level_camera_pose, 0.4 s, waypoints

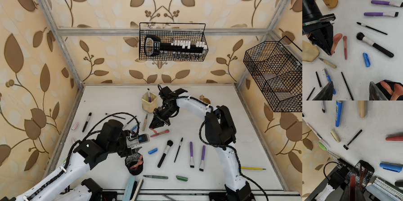R -6 744 462, -68 64 -35, 73 61 -30, 8. L -65 677 343, 62 65 44, 22 39 -90, 51. Camera 857, -1 75 66, 100 1 0
R499686365432564465573561470008 L484669336562565544522539410051

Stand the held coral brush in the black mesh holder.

R494682358428550452569554452000 L490665343558559556521555419052
